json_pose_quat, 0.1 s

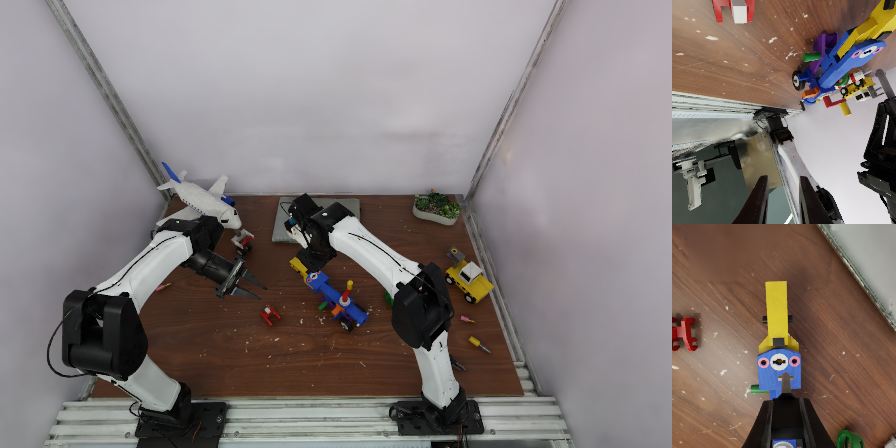R 347 -6 159, 21 17 -96, 73 -69 4, 20. L 246 129 185, -20 -77 -61, 82 -47 33, 24. Camera -120 -53 896, 63 -1 -78, -1 -100 1
{"right": {"position": [0.347, -0.006, 0.159], "rotation": [0.035, -0.909, -0.395, -0.132], "gripper": 0.020}, "left": {"position": [0.246, 0.129, 0.185], "rotation": [0.338, 0.809, 0.388, -0.285], "gripper": 0.024}}

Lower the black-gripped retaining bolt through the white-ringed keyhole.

{"right": {"position": [0.346, 0.000, 0.149], "rotation": [0.050, -0.907, -0.400, -0.121], "gripper": 0.005}}
